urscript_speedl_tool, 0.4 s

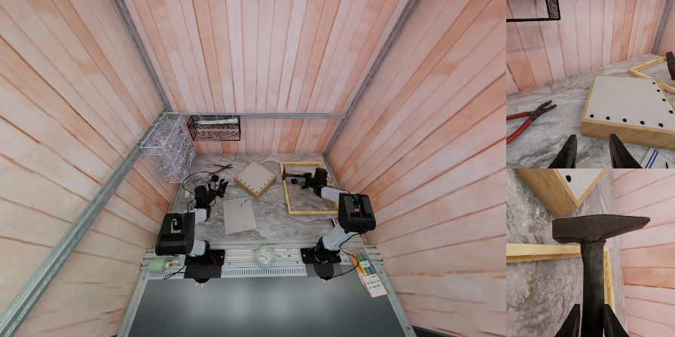R 304 774 564, -47 50 73, 8 -80 60, 20. L -164 720 486, 51 13 85, 86 -1 -51, 29. Camera 878, 1 77 63, 100 -1 0

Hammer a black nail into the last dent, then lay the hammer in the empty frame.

speedl(in_tool([-0.088, -0.039, -0.022, 0.26, -0.18, 0.36]), a=5) # right
rq_move(255) # right
speedl(in_tool([0.000, 0.000, 0.000, 0.00, 0.00, 0.00]), a=5) # left
rq_move(171) # left
